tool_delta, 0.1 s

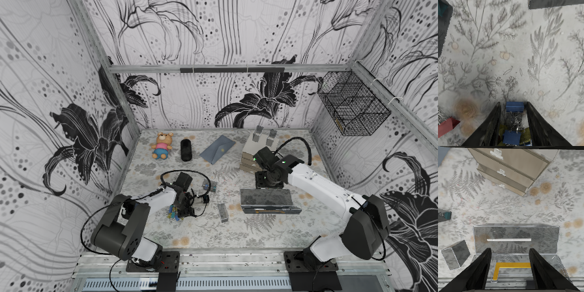R 200 730 399, 0 95 31, 100 1 -1, 60. L -134 867 333, 25 97 7, 20 1 -98, 40. Camera 882, 0 76 64, 100 0 0

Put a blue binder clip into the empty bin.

R500500500500500500501 L498504501498499499478
